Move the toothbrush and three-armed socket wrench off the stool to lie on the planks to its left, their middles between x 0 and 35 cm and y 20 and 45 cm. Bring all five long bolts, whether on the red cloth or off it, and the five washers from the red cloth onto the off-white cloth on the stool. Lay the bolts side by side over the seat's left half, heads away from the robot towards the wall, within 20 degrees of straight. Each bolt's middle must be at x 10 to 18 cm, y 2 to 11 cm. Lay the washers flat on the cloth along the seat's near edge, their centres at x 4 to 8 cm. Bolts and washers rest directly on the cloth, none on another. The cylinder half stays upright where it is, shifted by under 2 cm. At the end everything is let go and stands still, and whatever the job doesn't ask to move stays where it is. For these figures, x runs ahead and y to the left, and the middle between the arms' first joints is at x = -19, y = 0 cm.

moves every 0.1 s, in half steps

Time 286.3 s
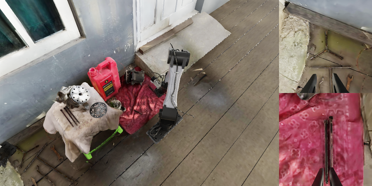C558 R532742402469588536577502563012 L328705287457588521547501588029

R497506500503500500511
R497510497503500500506
R496514496
R496510501506500500500
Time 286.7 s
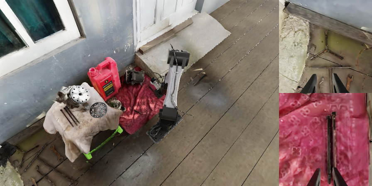C558 R531744401468589534577503563022 L328705287457588521547501588029

R497508506508500500500
R500508508508500500500
R500504508508500500500
R499500510507500498500
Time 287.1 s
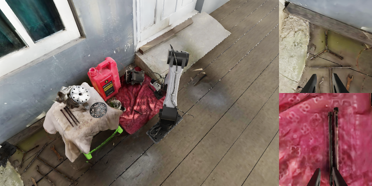C558 R531746400468589534577503563022 L328705287457588521547501588029

R499496513508500500500
R499494513508500500500
R500496511507500498500
R499496510506500500500
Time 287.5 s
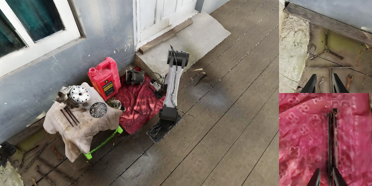C558 R531746400469588535577503563022 L328705287457588521547501588029

R499496510506500500500
R499496510506500500500
R499496510506500500500
R499496510506500500500
R499496510
R499496507
hold
